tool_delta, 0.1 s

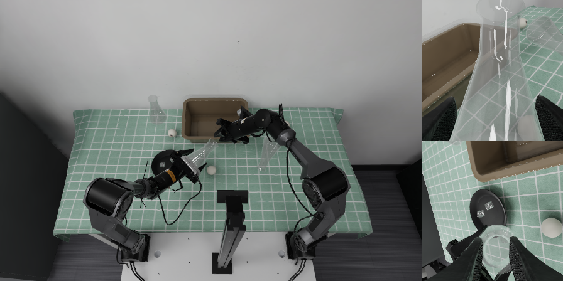R 35 798 509, -63 75 18, 74 66 -16, 25. L -50 880 460, 67 29 68, 66 18 -73, 70. Camera 1013, 0 85 52, 100 0 0

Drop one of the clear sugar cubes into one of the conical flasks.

R502501495499501498499 L500500500500500500460
